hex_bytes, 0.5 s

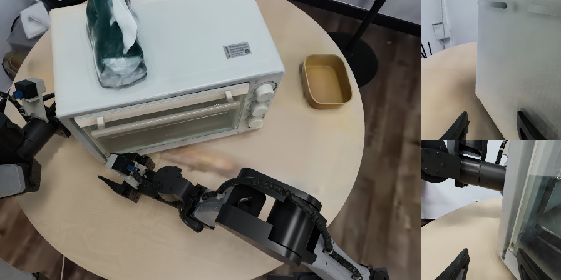R -221 659 218, -92 7 38, 38 -5 93, 55. L -330 623 382, 37 18 91, 93 -13 -35, 56. Camera 730, 2 92 40, 100 -2 0

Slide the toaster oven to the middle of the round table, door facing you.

7D280880A7DA7F57F366D8C28367F27E481E81B652
